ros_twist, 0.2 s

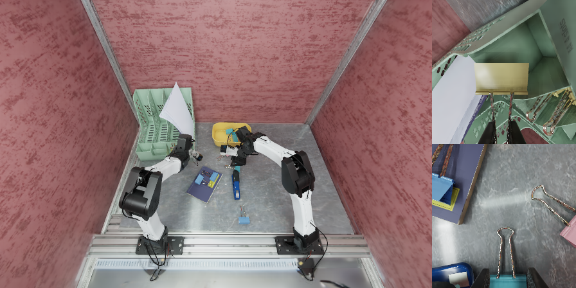R 397 -31 56, 4 42 -91, 99 -14 -1, 37. L 469 247 122, 82 20 -53, -55 52 -65, 15. Camera -118 71 886, 61 -1 -79, 0 -100 1

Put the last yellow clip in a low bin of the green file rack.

right_twist: {linear: {x: -0.008, y: 0.006, z: -0.037}, angular: {x: -0.01, y: 0.03, z: 0.03}}
right_gripper: {position: 0.036}
left_twist: {linear: {x: -0.009, y: 0.004, z: -0.003}, angular: {x: 0.03, y: -0.02, z: 0.02}}
left_gripper: {position: 0.001}
